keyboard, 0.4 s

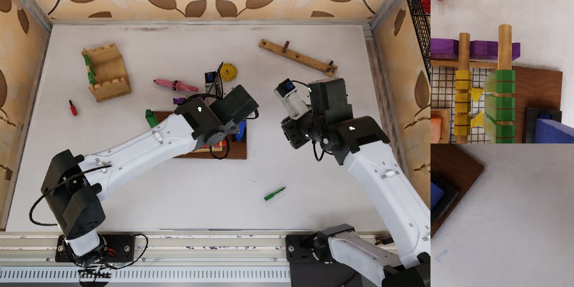R 183 685 295, -26 85 46, 82 -6 57, 21. L 7 703 317, 6 85 52, 99 -12 8, 8. Camera 856, 0 94 33, 100 0 0

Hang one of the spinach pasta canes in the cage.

L> a1 f15 x8
